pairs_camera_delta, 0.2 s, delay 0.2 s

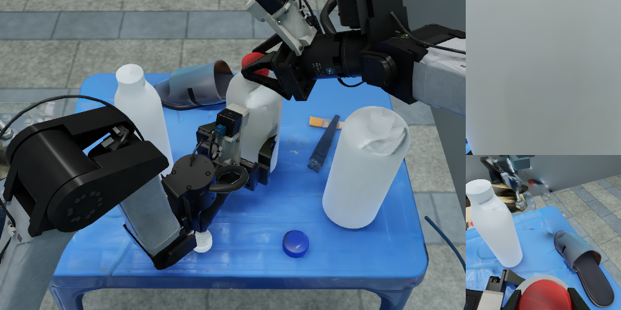R 32 -131 681, -79 -4 61, 42 -76 50, 40. L 31 -42 793, 49 -72 50, 87 38 -30, 81. Camera 722, -1 -58 -81

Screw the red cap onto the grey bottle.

R: position x=+3 y=+5 z=+6 rotation rx=-2.7 ry=+14.3 rz=+19.5 grip=-2 | L: rotation rx=+0.0 ry=+0.1 rz=-0.1 grip=-40
